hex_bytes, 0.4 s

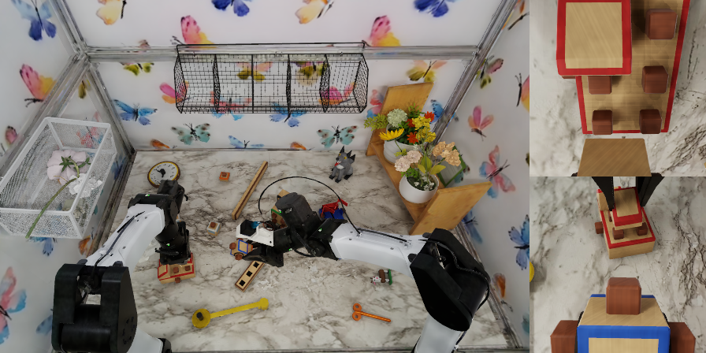R -45 738 375, -83 56 1, 1 -1 100, 31. L -219 775 381, 7 100 4, -21 -2 98, 30. Camera 867, 0 76 65, 100 0 0

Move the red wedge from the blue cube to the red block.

8137F37F07F78227F9D6E7FE8068097ED80780BD6D
